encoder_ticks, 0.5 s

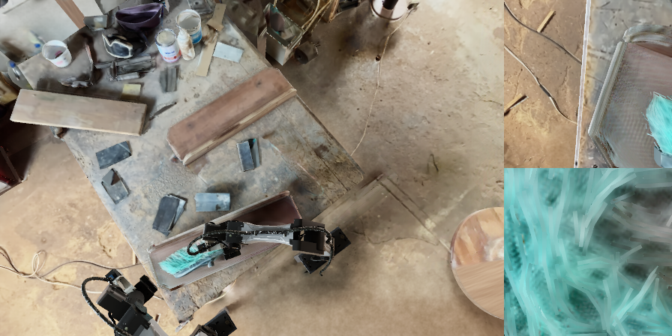R joints 50 109 80 -49 -5 -26, 247 35 69, 6 21 -97, 97 -24 1, 93. L joints 20 73 77 -70 8 10, 272 353 231, 43 1 -90, 13 -99 5, 82. Camera 98 10 1415, 24 -17 -96, -57 -82 0
2612,3292,2963,1487,1987,1757,93,2272,2876,2919,1255,2140,2164,82

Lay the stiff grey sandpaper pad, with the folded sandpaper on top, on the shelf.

2534,3223,3080,1303,2001,1838,93,2272,2876,2919,1255,2140,2164,82
